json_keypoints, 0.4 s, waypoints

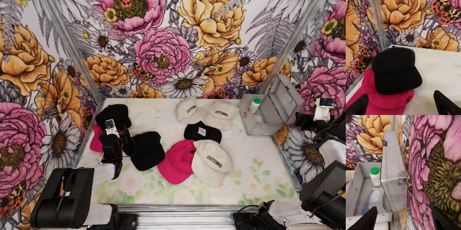R 386 -567 264, 91 -25 -33, -21 -97 14, 76. L 387 350 147, 93 29 -22, 30 -95 -2, 93. Camera -61 58 795, 64 -1 -76, -1 -100 0
{"right": {"points": [276.4, -537.3, 302.9, 396.1, -520.9, 257.0, 375.5, -613.6, 270.3]}, "left": {"points": [275.0, 314.4, 173.8, 403.3, 295.7, 145.9, 369.7, 403.8, 148.2]}}

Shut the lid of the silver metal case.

{"right": {"points": [341.1, -536.0, 301.5, 460.1, -519.7, 253.6, 439.8, -612.7, 268.2]}, "left": {"points": [275.0, 314.5, 173.9, 403.4, 295.9, 146.1, 369.7, 403.9, 148.4]}}
